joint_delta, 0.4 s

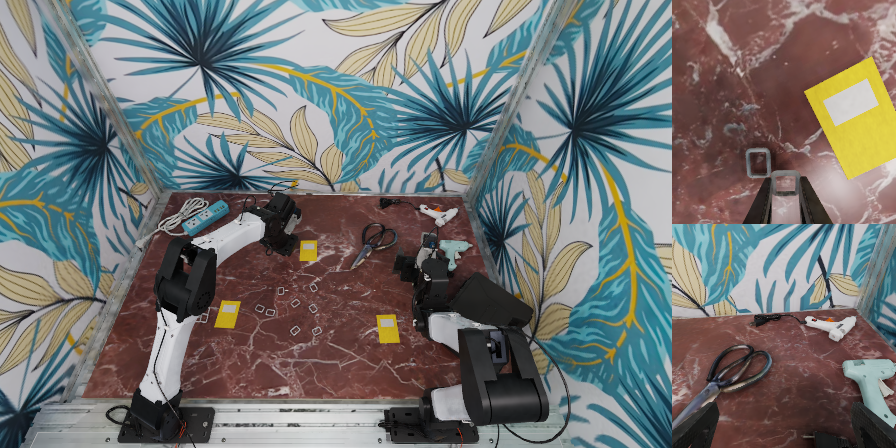R joints 3 81 24 41 8 3, 395 -306 133, 96 -8 -28, -9 -100 -2, 92. L joints -25 132 108 -45 -1 1, 476 77 30, 30 -13 -94, -44 -90 -1, 18. Camera -116 -59 882, 63 -2 -77, 0 -100 2

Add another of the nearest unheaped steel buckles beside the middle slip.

L506516495528501488482
